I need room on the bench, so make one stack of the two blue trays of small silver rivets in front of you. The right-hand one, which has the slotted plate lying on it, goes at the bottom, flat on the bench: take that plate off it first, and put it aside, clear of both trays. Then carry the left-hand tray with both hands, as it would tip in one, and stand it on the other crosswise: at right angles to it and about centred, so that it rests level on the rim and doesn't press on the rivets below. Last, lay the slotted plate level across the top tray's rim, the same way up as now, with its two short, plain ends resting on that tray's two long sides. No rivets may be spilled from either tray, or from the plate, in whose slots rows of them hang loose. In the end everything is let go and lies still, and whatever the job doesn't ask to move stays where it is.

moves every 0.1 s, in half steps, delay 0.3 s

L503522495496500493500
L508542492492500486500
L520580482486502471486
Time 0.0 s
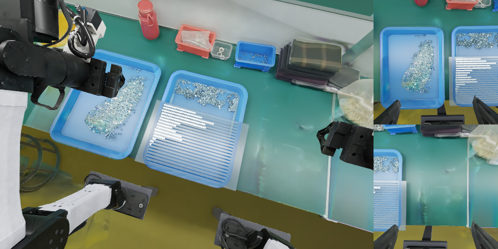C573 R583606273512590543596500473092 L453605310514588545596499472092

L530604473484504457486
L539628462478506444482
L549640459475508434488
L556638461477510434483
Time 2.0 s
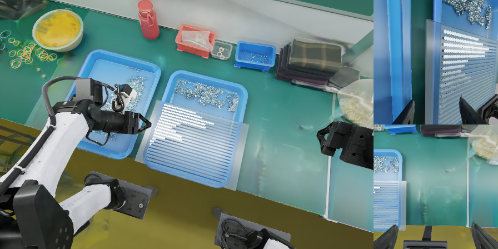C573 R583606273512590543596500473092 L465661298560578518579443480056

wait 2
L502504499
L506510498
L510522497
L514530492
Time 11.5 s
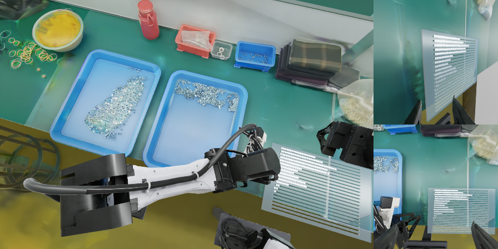C573 R583606273512590543596500473092 L561657264571570511570433476038

L488506530514484504500
L488508522509488504500
L492506515507492504500
L492506508503494503500
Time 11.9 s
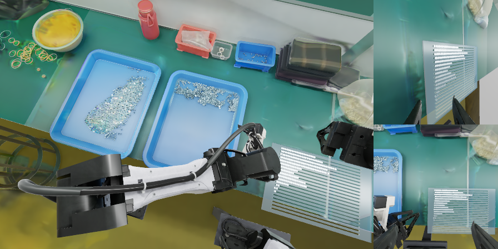C573 R583606273512590543596500473092 L560655267570568519571434475038

L497502505
hold
hold
L499502496
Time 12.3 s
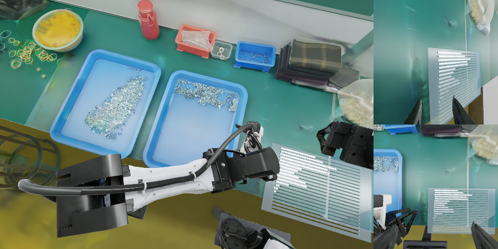C573 R583606273512590543596500473092 L559656270569568525573436476038

L499502496
hold
hold
hold
R497500505500496500500 L479498506501500502500
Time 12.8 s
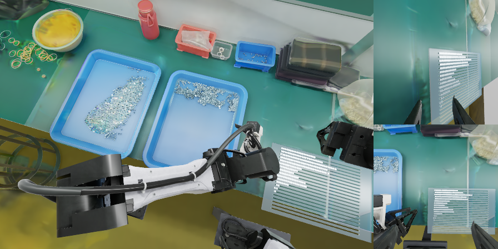C573 R583606273512590543596500473092 L559656270568569526573436476038

R494502510499492498500 L455496517
R482508532498474494500 L407492539506498507500
R472512554497458490500 L374486554511500509500
R451522584496434485490 L349484561513502511500
R435524601495416481490 L343484563516504512500
R419524610498404478489 L341490562516508514500
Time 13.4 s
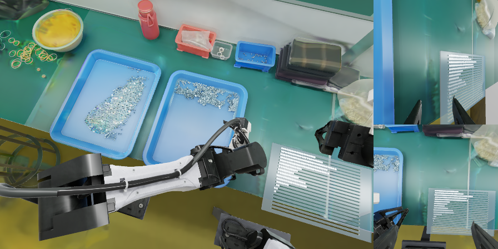C573 R581607275510590542598499479092 L548656274565570529576439479038

R408522609502400477494 L345494561516510514500
R394526603506396477492 L346494558517512516500
R385528599507396479494 L347494556517514516500
R373534588507394479491 L351494555517518516500
